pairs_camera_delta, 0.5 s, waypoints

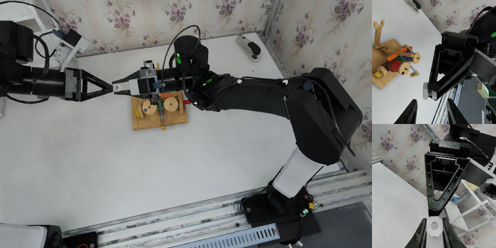R -159 -88 569, -99 14 -6, -13 -97 -23, 21. L -191 -84 557, 82 2 57, 56 13 -82, 39. Camera 712, 0 -54 -84

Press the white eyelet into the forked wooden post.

R: grip=-21 | L: position x=+7 y=-1 z=+9 rotation rx=+0.2 ry=-1.2 rz=-0.8 grip=-1
